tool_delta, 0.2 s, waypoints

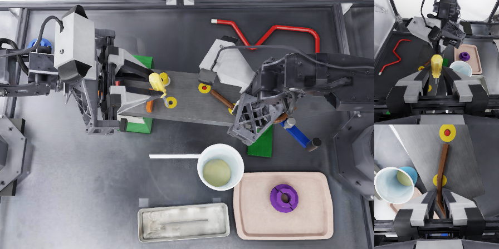R 107 616 210, -16 98 8, 47 1 88, 9. L -53 477 204, 88 46 10, 10 2 -99, 17. Camera 794, -1 96 29, 100 1 0

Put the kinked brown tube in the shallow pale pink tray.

R502499488500500500491 L500501500500500500483
